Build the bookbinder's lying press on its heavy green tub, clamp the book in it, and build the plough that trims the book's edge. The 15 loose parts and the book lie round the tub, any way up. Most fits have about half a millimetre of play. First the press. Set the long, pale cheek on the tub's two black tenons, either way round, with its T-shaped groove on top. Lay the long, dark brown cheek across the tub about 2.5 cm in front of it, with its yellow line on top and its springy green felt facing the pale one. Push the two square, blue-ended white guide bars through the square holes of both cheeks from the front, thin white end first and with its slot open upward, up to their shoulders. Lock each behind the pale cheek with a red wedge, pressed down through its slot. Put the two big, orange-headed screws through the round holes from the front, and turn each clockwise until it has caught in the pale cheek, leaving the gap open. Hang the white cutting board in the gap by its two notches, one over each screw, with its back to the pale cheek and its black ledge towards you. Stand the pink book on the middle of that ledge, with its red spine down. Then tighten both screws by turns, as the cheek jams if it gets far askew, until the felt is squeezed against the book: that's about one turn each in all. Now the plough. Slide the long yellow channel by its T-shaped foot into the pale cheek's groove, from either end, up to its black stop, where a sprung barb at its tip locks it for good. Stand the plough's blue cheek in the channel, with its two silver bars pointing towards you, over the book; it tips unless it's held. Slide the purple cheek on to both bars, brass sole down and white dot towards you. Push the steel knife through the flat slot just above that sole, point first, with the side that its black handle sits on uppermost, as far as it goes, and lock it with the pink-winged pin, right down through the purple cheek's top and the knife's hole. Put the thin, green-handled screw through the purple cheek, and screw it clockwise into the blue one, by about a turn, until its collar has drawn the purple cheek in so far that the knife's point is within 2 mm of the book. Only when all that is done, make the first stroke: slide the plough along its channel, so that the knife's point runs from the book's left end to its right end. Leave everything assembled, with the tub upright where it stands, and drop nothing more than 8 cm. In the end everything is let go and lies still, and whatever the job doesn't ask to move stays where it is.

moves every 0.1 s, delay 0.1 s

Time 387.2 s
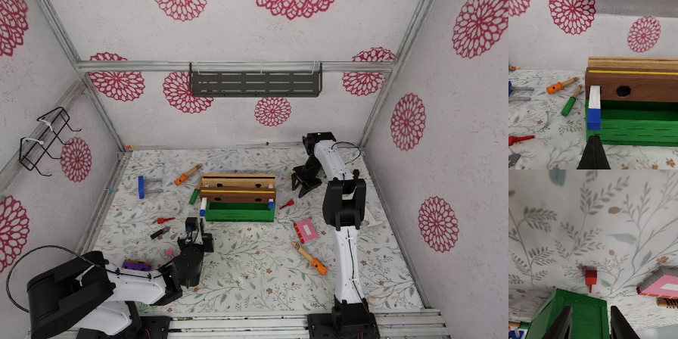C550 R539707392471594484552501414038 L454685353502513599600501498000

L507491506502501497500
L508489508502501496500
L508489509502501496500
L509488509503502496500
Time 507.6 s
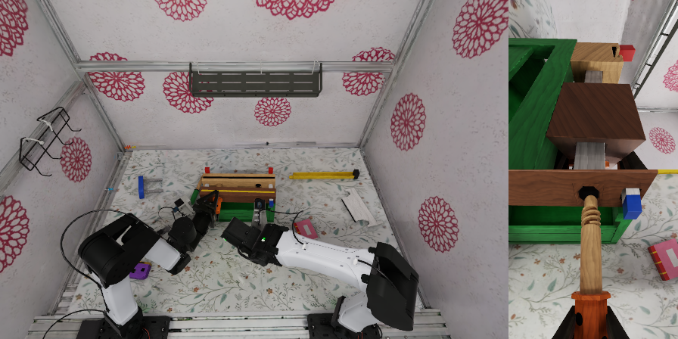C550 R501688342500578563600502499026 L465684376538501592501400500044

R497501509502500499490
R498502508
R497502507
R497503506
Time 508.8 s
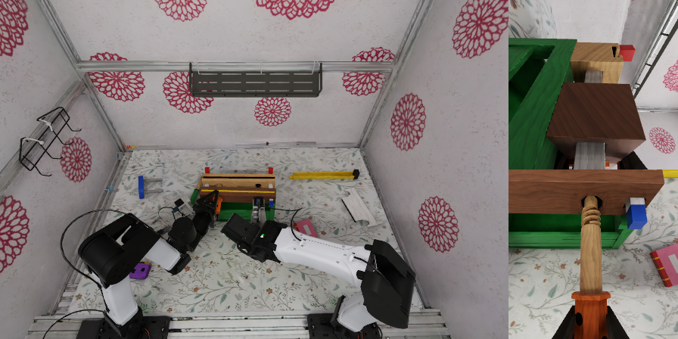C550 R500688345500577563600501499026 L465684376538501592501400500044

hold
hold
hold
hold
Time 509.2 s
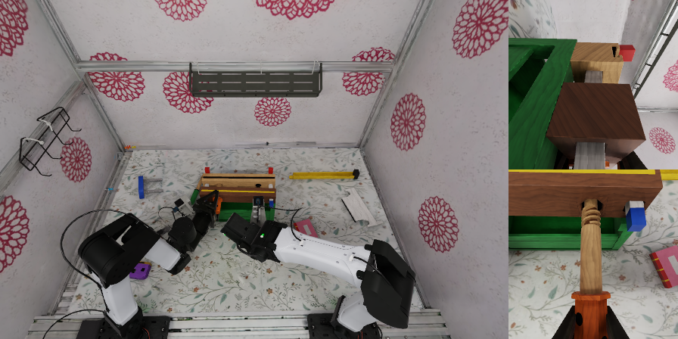C550 R500688345500577564600501499026 L465684376538501592501400500044

hold
R500500500
hold
hold
R501500500499500499490
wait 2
R502501500
R502501500
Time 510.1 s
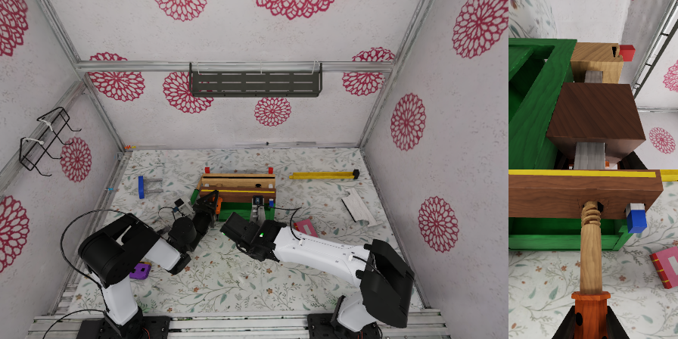C550 R500688346500577564600501499026 L465684376538501592501400500044

R501501501
hold
hold
hold
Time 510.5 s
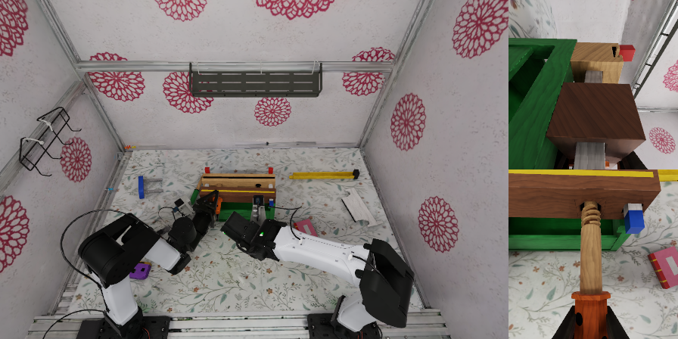C550 R500688346501577564600500498026 L465684376538501592501400500044

R499500501
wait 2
R499500501
hold
R499500501
R499501501
R498501501
R498501501
R498500501
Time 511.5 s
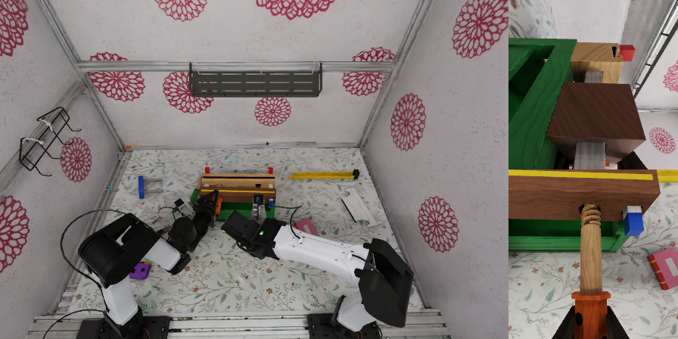C550 R501688347501577564600499499026 L465684376538501592501400500044

R499499502
R499499502
hold
R499500502
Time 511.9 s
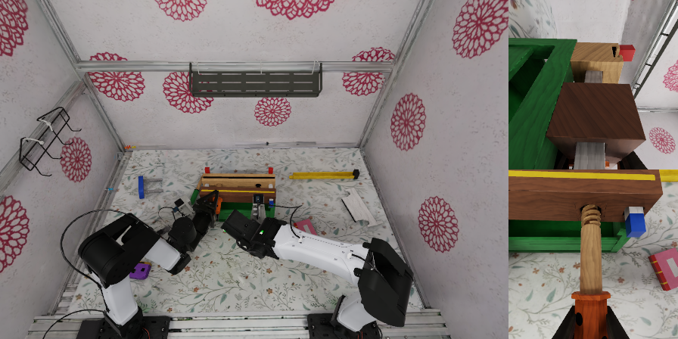C550 R500688347501577564600500499026 L465684376538501592501400500044

R499500504
R499500505
R500499505
R500499505
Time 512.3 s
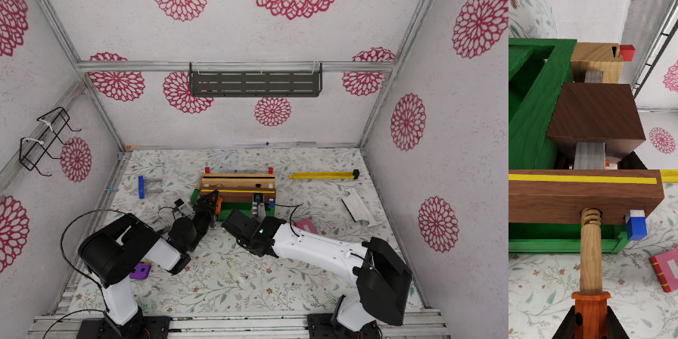C550 R500688348501577564600500498026 L465684376538501592501400500044

R500499506
R499499507
R499499508
R499499508
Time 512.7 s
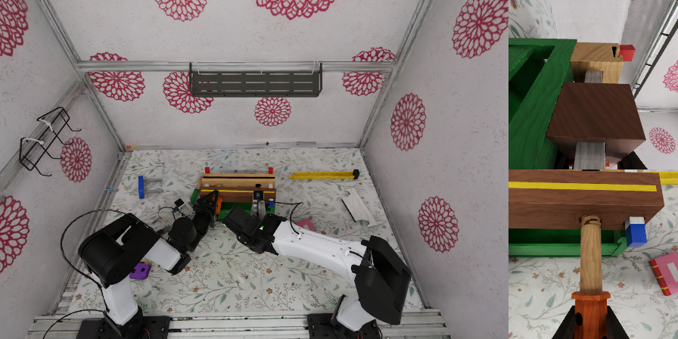C550 R500688350501577563600500498026 L465684376538501592501400500044

R499499508501499501490
R499499508
R498500509
R498500508
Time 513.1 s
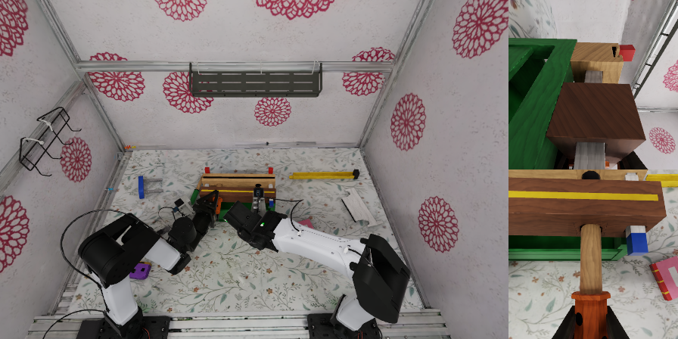C550 R501688352501577563600500499026 L465684376538501592501400500044

R498499508
R498499508
R498498506
R499499507
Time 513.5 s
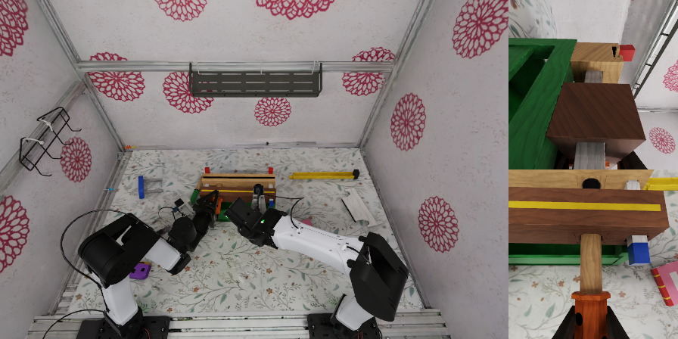C550 R500688355500577564600500499026 L465684376538501592501400500044

R499499507
R499499506
R498499507
R498499508
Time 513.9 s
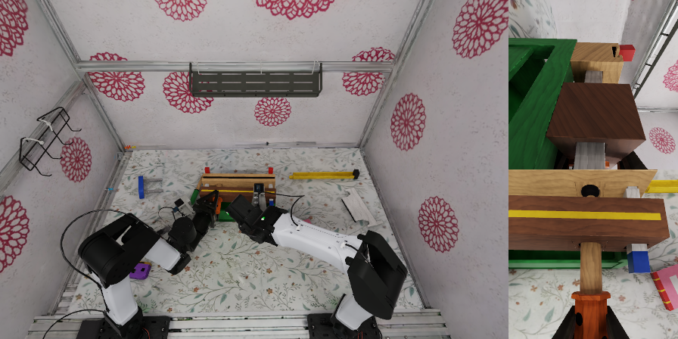C550 R501688356501577564600500499026 L465684376538501592501400500044

R498499507
R499499507
R498499507
R498499506
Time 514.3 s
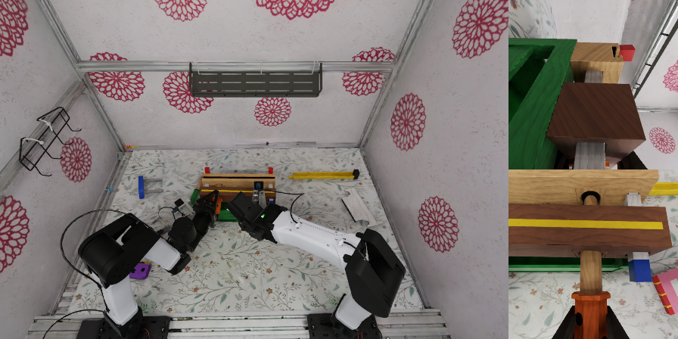C550 R501688358500577564600500499026 L465684376538501592501400500044

R498499506
R499499506
R499499506
R499499506
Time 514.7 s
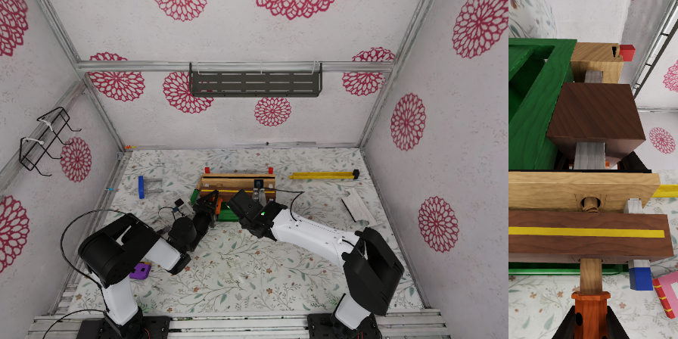C550 R501688360500577564600500499026 L465684376538501592501400500044

R498499504501501500490
R498499503
R499499503
R500499502
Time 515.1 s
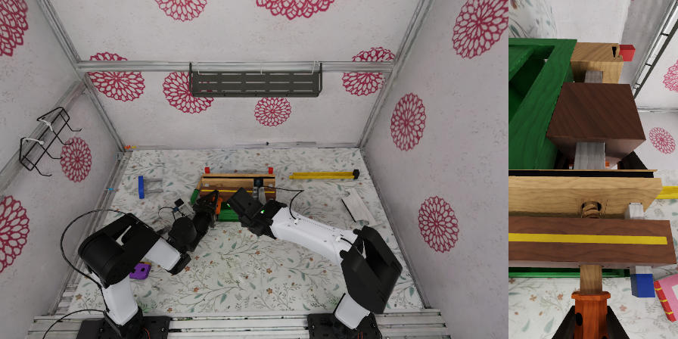C550 R500688361501577564600500499026 L465684376538501592501400500044

R500499502
R500499503
R500499503
R500499503
R500499502
R500499502
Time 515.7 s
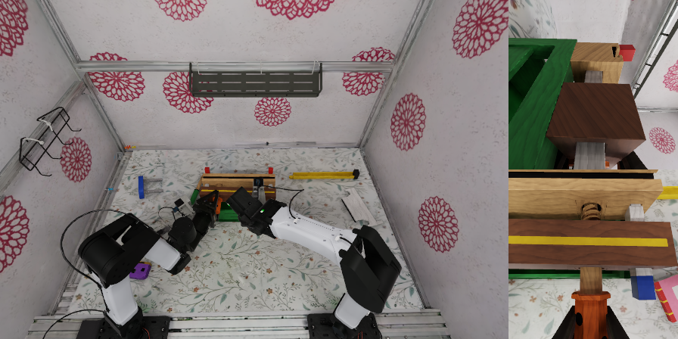C550 R500688362501577564600500498026 L465684376538501592501400500044

R500499503
R500499503
R500499504
R499499504
R500499505
R500499506
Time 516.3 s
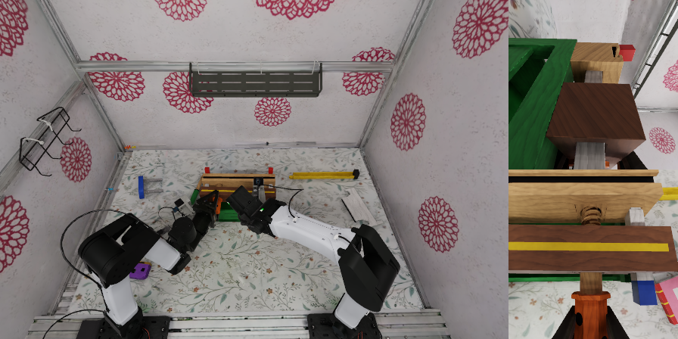C550 R500688363501577564600501498026 L465684376538501592501400500044

R500499506
R500499506
R500498507
R500498507
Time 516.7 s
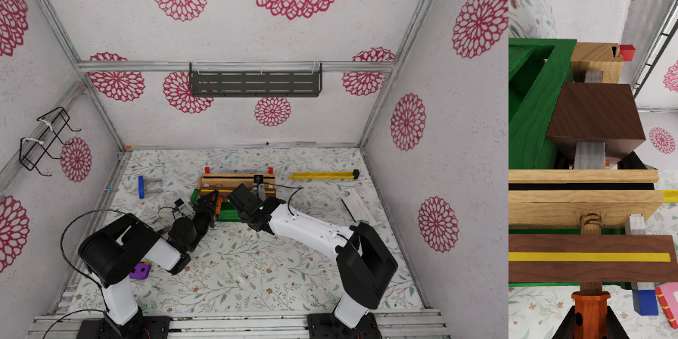C550 R500688365501577564600500497026 L465684376538501592501400500044

R500498507
R500498507
R500499505
R499499504
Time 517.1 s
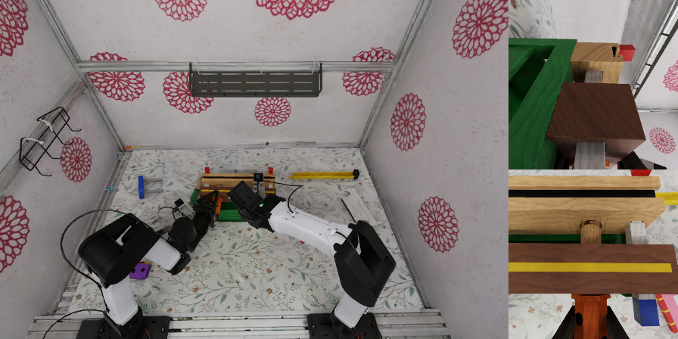C550 R501688366502577564600500498026 L465684376538501592501400500044

R499499504
R499499504
R499499504
R499499504
R499499504
R500500500500500500490
hold
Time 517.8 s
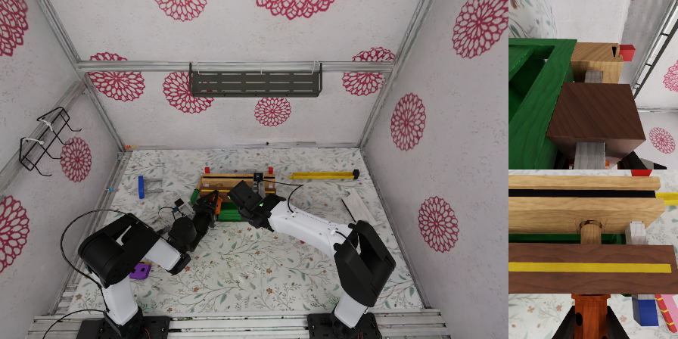C550 R501688366502577564600499498026 L465684376538501592501400500044

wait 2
R500500500500500500519
R500500500500500500519
R500500500500500500517
R501502497
R501503495
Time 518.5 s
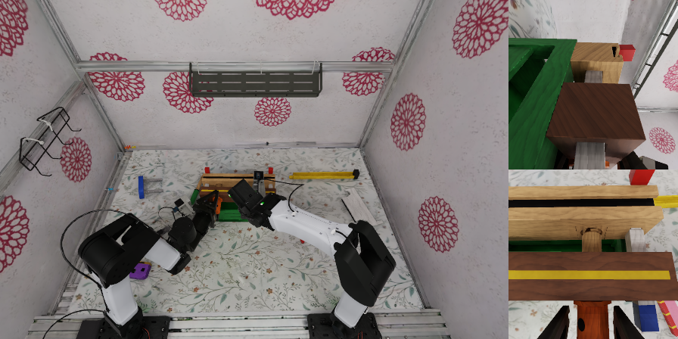C550 R500687368501576565600501497043 L465684376538501592501400500044

R501503495
R503500495506498495500
R505497495514497491500
R506497494521497489500
R503490495526496490500
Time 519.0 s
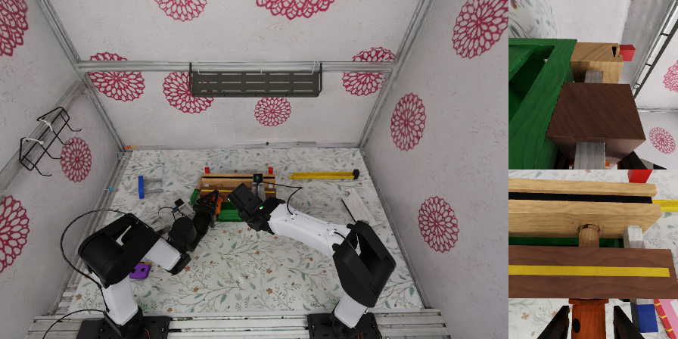C550 R501689367504573568600495499043 L465684376538501592501400500044

R502483500529497492500
R502479503531498493500
R501483504529498493500
R501486503527498494500
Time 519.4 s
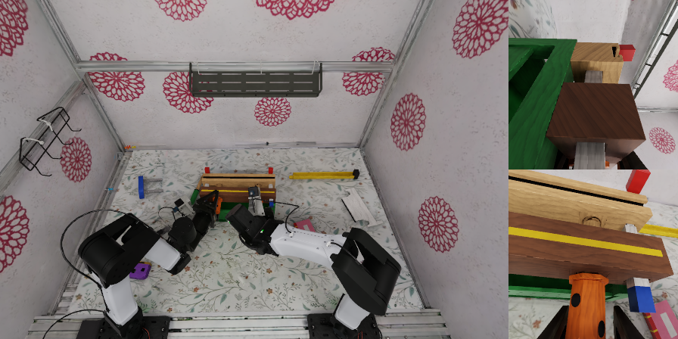C550 R502691365508554584598482503043 L465684376538501592501400500044

R500486503522499496500
R499485502522499496500
R498486500523498496500
R499492498524496494500
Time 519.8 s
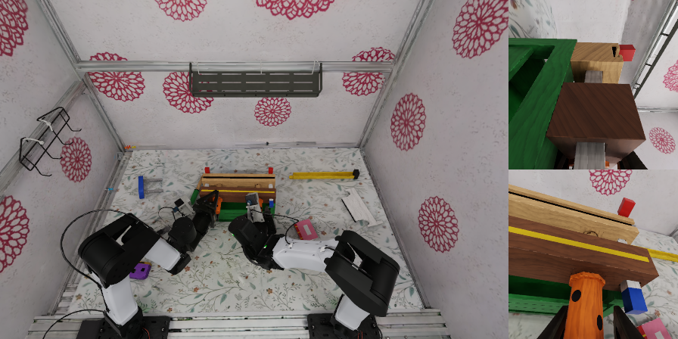C550 R503689365508535593597474501043 L465684376538501592501400500044

R498492497524495494500
R495484501526494496500
R493476503528494499500
R494473502521494480500
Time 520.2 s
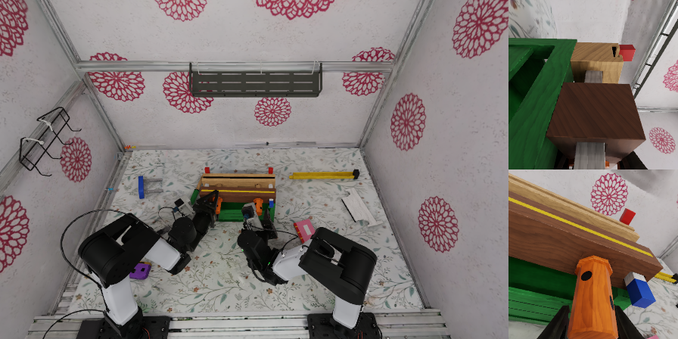C550 R503693365505516599592462501043 L465684376538501592501400500044

R498473500514495459500
R500474498508496441500
R501483497503497430500
R501492497500498423500
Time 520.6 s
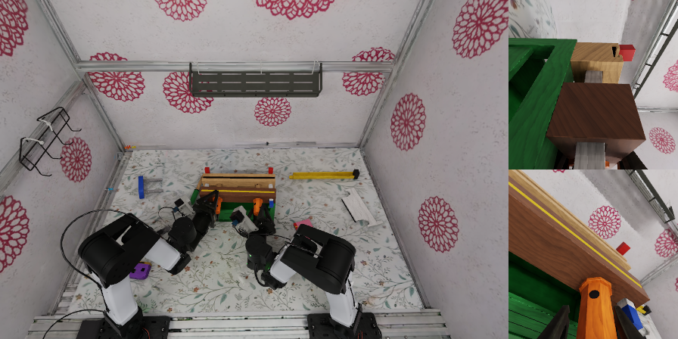C550 R501688366503502600570429499043 L465684376538501592501400500044

R501495497499499419500
R501496497499499442500
R501496496500499465500
R501497497500499483500
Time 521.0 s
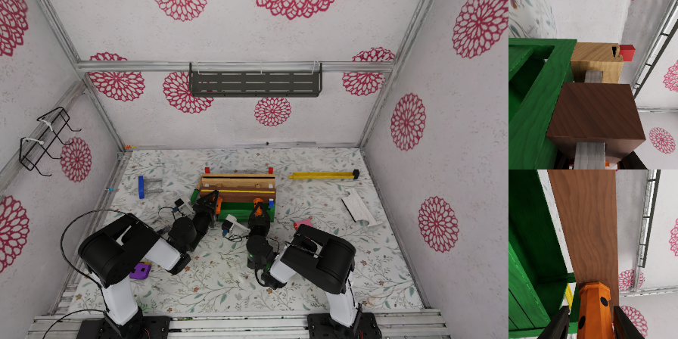C550 R501687366503501600510400501043 L465684376538501592501400500044

R501497497501498492500
R501497497501498497500
R501497497
R500497497
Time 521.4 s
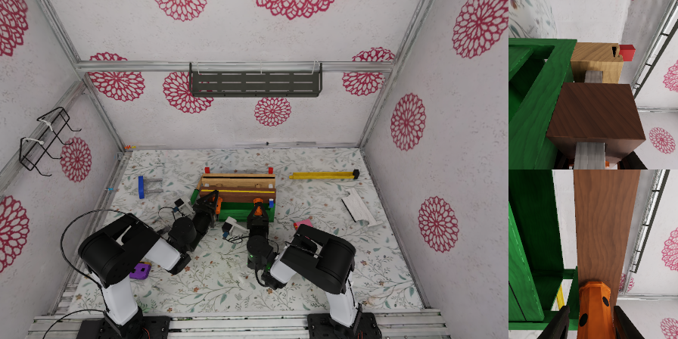C550 R502687366503501600498400501043 L465684376538501592501400500044

R499496499501498502500
R499496499501498502500
R498496499
R499497500
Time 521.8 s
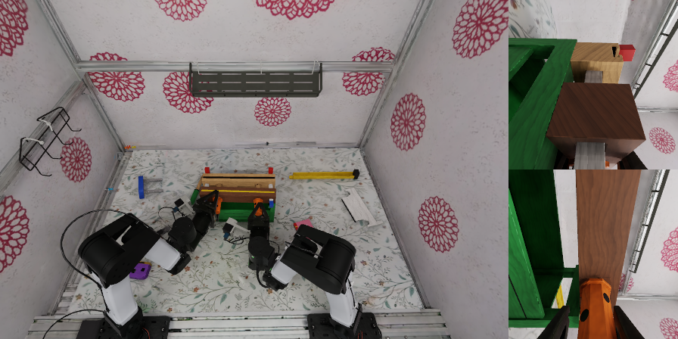C550 R502687366503500600497400501043 L465684376538501592501400500044

R499498500
hold
hold
hold
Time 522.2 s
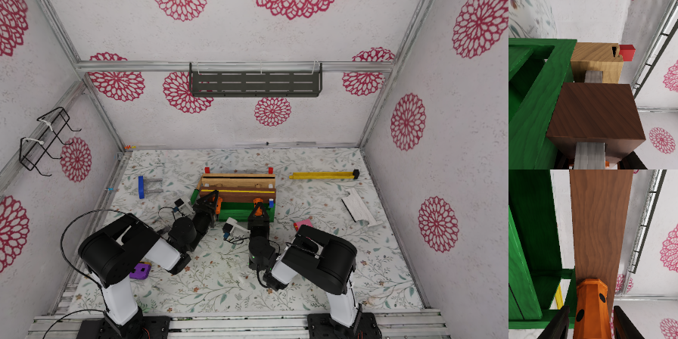C550 R502686366502500600498400500043 L465684376538501592501400500044

hold
R500500500500500501495
R500500502500500501495
R500500502500500501490
R500500501500500501490
R499500500500500501490
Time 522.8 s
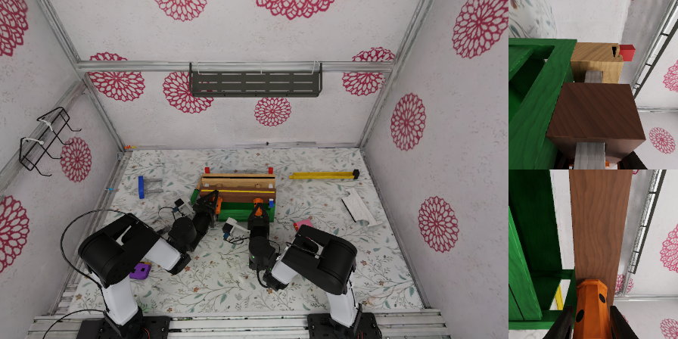C550 R501686366501500600498400500034 L465684376538501592501400500044

R499500501500500501490
R500500501500501500490
R500500501500501500490
R499500500500500500495
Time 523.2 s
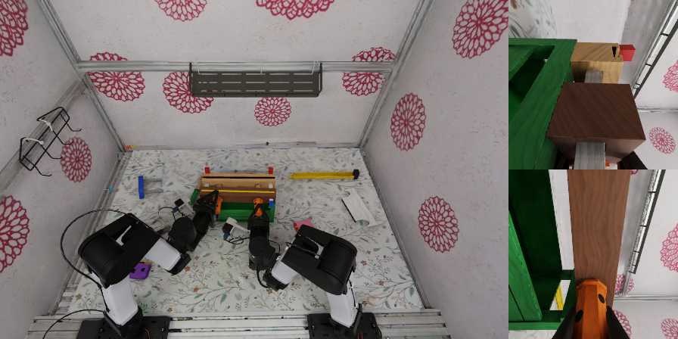C550 R501686366501500600499400500026 L465684376538501592501400500044

R499500501500500500495
R499500506500500521495
R500500507501500543505
R499500506501499561500
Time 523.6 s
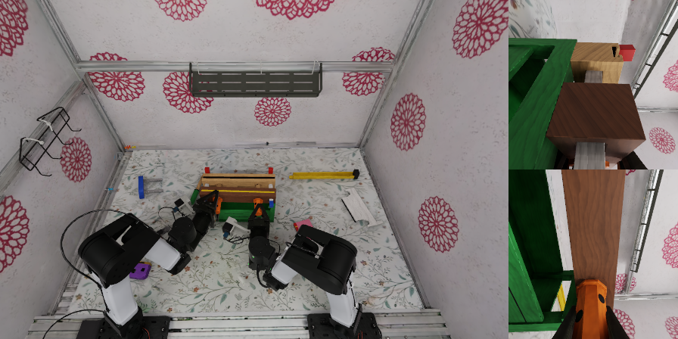C550 R501686366501500600508400500026 L465684376538501592501400500044

R499500505502499570500
R499500505502499574500
R500500505502499577500
R500499505502499578500
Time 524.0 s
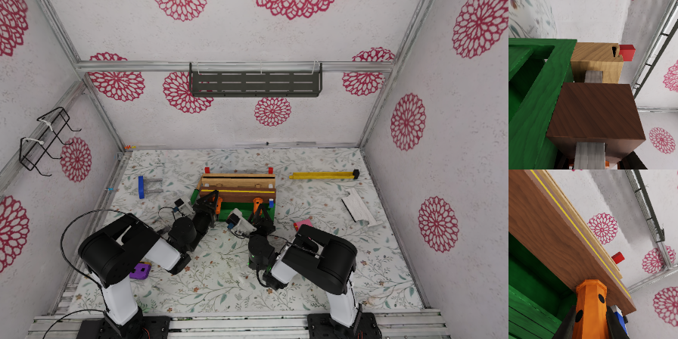C550 R501686366501500600566425499026 L465684376538501592501400500044

R500499504502499579500
R500499504503499579500
R500499506502500579500
R501499507502500579500
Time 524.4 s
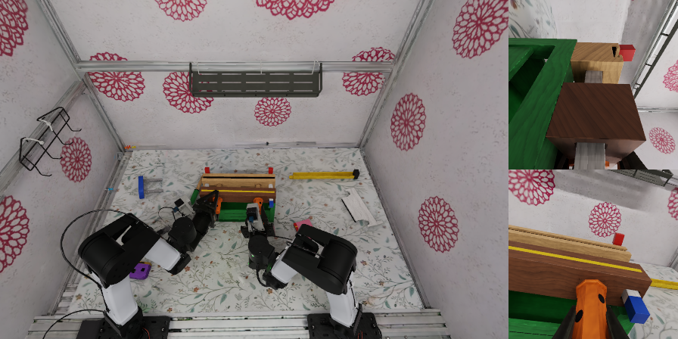C550 R501686366501500600600490499026 L465684377538501592501400500044

R501499507502500579500
R501499507502500579500
R502500506502500579500
R502500506502500579500
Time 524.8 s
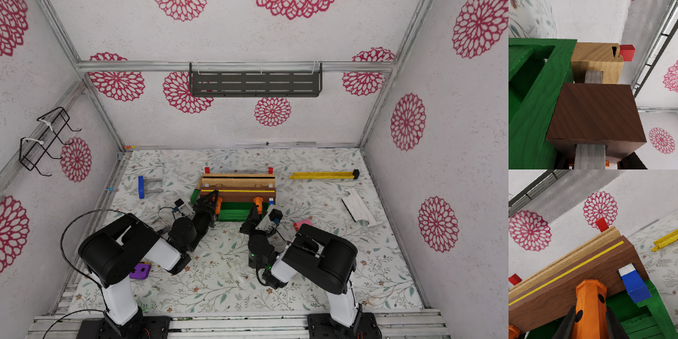C550 R500686367501500600579562500026 L465684377538501592501400500044

R502500506502500578500
R502500505502500578500
R502501505502500577500
R502501504501501556500
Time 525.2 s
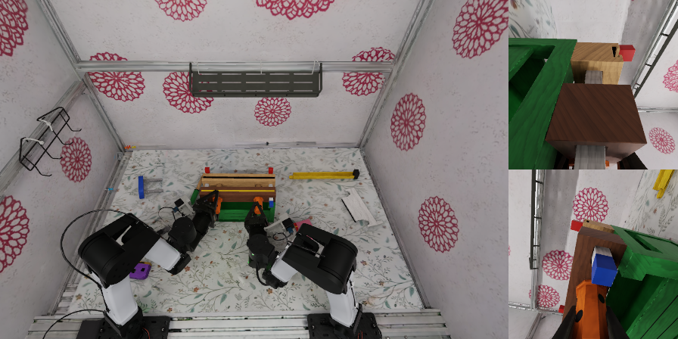C550 R500685367501500600504600500026 L465684377538501592501400500044

R502501504501501534500
R502501506501501517500
R502502506500501507500
R500500500500500500500
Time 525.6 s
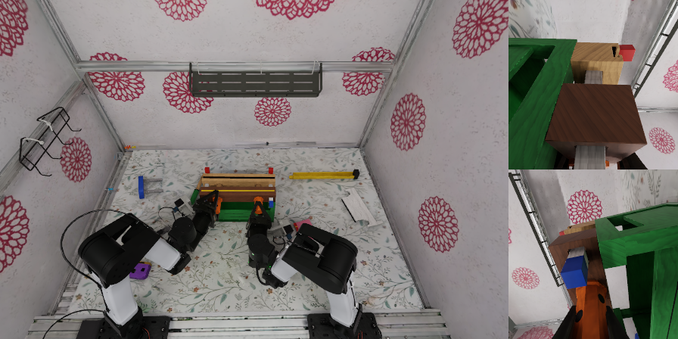C550 R500685367501500600477597500026 L465684377538501592501400500044

R500500500500500500500
hold
hold
hold
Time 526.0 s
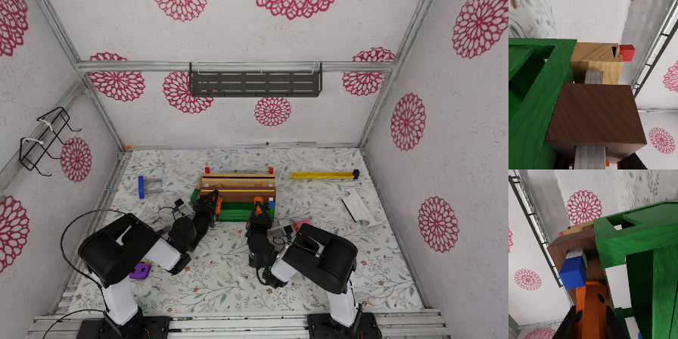C550 R500685367501500600475597500026 L465684377538501592501400500044

hold
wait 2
R500500500500500499490 L500500500500500500514
L500500500500500500512
L500501500500500499507
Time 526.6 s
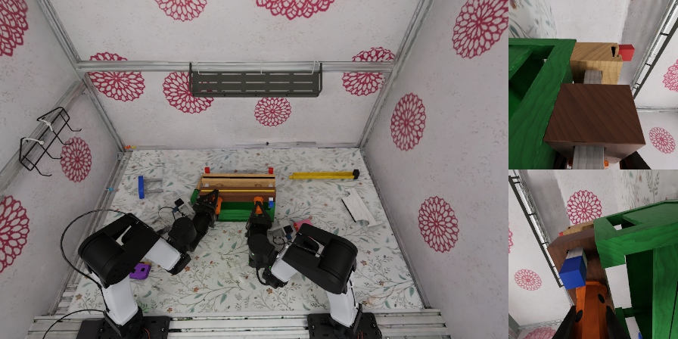C550 R500685367501500600475597500026 L465684376538500592501400500052

hold
hold
hold
R500500500500500499525 L492498487500498498500
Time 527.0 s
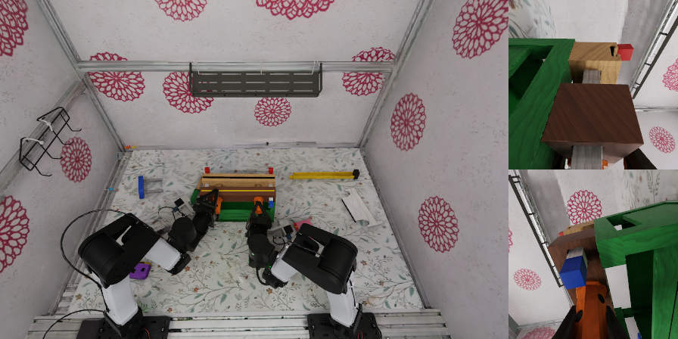C550 R500685367501500600475597500026 L465684376538500592501400500056

R500500500500500500525 L485494474501496498500
R500500500500500500517 L486494475501496498500
R505499488500503500500 L488491472502498500500
R509497476500505500500 L491494470502499503500
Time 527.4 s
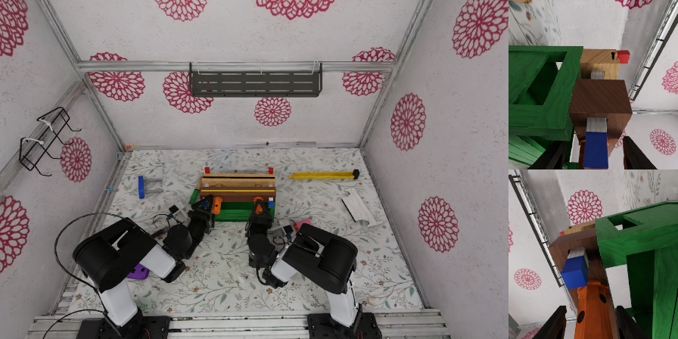C550 R500685367501499600476597501049 L461685371535501594501400500056

R507497465497506493500 L489502460500500509500
R502497459495505486500 L490503457500501512500
R502500470495505486500 L492503468500501511500
R501497480494505481540 L494505473501501516500
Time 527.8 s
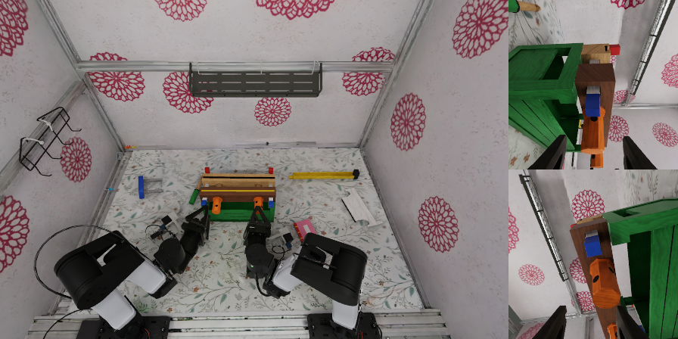C550 R498681357501499600477597501049 L458684359535502594508400499056

R499492487492505476540 L496508474502501521500
R499482489491504472521 L500508474503503526500
R500477489491502470500 L501508477504503529500
R510484493489502465500 L505506485506502530500
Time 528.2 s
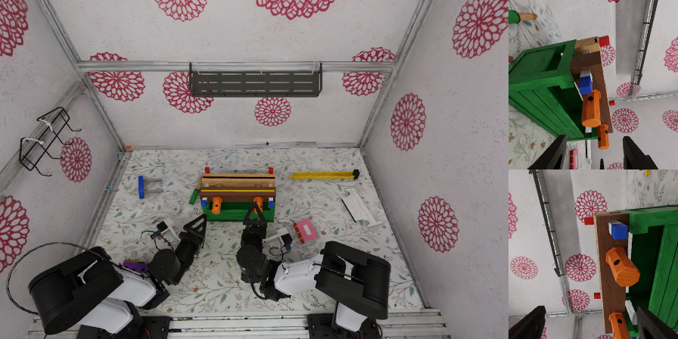C550 R497673353503503600491600497088 L457682352536503593523403494056

R517492498488503461500 L508506488506502530500
R518497502487502461500 L509506491506502531500
R516498504486500462500 L510502492507503530500
R519500508486499464500 L511500492507503530500
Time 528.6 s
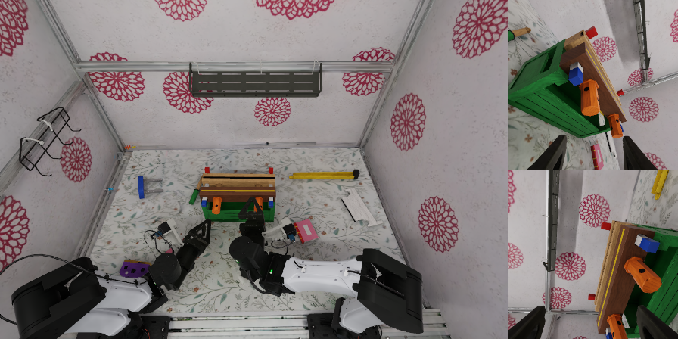C550 R499665353505510599518598489088 L460682348537505593547413486056

R520501509486499465500 L512502492507503530500
R522502511485499466500 L512503492506503531500
R522502511485499467500 L511503493507503531500
R523502512484498468500 L511501492507504531500
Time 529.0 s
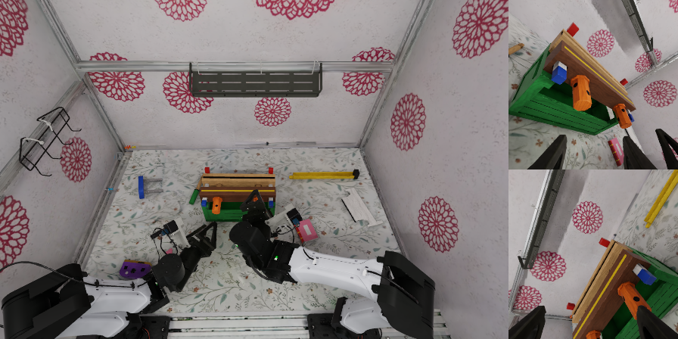C550 R504662357510519598545587479088 L463680346538507592567429478056

R525503512484498469500 L511501492507504531500
R526504513483498470500 L511501492507504530500
R526505513483497471500 L511501492508504530500
R527508513481497471500 L511501491508505530500
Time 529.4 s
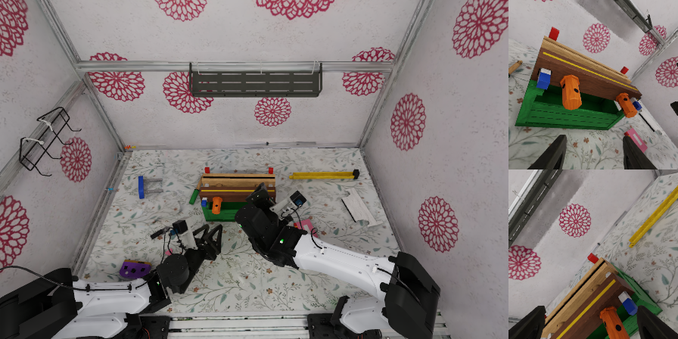C550 R512661362516529594566568468088 L467679344539510591582452470056

R527511513480496472500 L511499491508505530500
R528511513479496473500 L511496491508505529500
R528512513478495473500 L511496491508505529500
R529514512477494474500 L511497490508505529500
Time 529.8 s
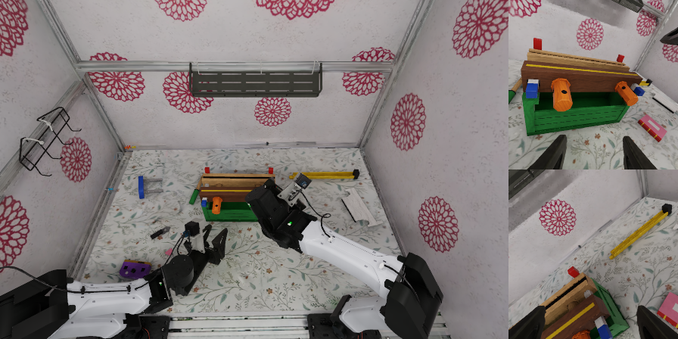C550 R521661368523539589579546460088 L470678342540513591590477463056

R530514512476494475500 L510498490509505530500
R531515511475493477500 L509497490509505529500
R532515511475493478500 L509496491509505529500
R534516509474492480500 L509494490509505528500
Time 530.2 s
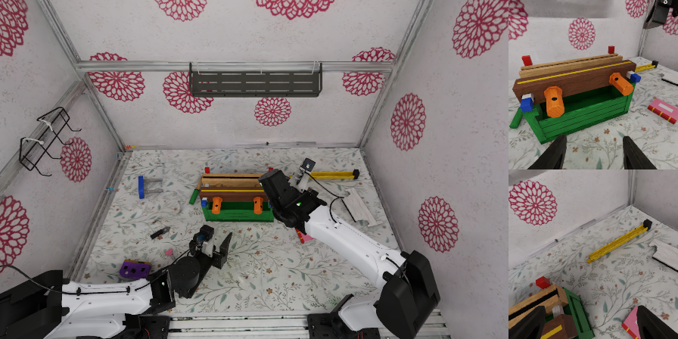C550 R532662373529550581588520456088 L474677340541516590590505458056

R535516508473491482500 L509493490510506528500
R535516507472490484500 L509493490510506528500
R535516505472489485500 L508493490510506528500
R536517503471488487500 L509492490510506528500
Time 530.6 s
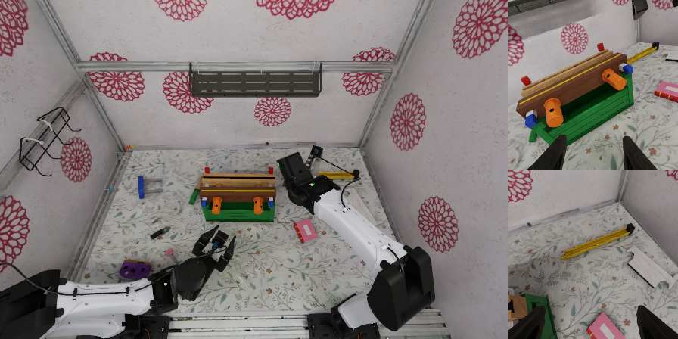C550 R544664378534563570591496459088 L477676338542518589583532455056

R537518501471487489500 L509493490510506528500
R537517499471486491500 L509495490509506529500
R537518497471485493500 L509498490509506529500
R536518495471484495500 L509498490509507529500
